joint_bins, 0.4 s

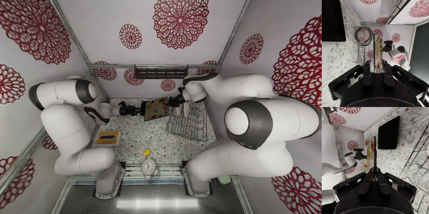R joints 30 -13 -25 -147 59 123 -79, 418 -114 263, 0 79 -61, -1 -61 -79, 5. L joints 7 23 4 -138 -81 81 27, 420 130 197, 0 -100 6, 0 6 100, 35. Camera -127 -51 896, 64 -1 -77, -1 -100 0

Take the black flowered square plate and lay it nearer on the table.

128 128 128 128 128 128 128 0 128 128 128 128 128 128 128 104
